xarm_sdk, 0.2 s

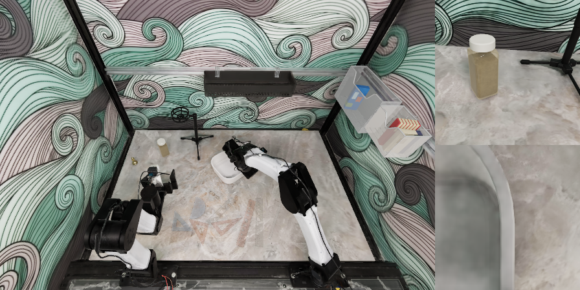R 436 -95 49, 37 -33 -87, -80 -58 -12, 5. L 366 302 122, 99 4 -13, 5 -100 7, 94. Camera -121 54 884, 65 1 -76, 1 -100 0
right.set_servo_cartesian([436.2, -95.4, 48.8, -171.9, -28.7, -57.9])
right.set_gripper_position(46)
left.set_servo_cartesian([366.0, 301.8, 122.0, 153.9, -81.4, 28.7])
left.set_gripper_position(850)

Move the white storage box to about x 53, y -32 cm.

right.set_servo_cartesian([432.7, -98.0, 42.8, -171.3, -29.5, -60.1])
right.set_gripper_position(0)
left.set_servo_cartesian([366.0, 301.8, 122.1, 153.8, -81.4, 28.7])
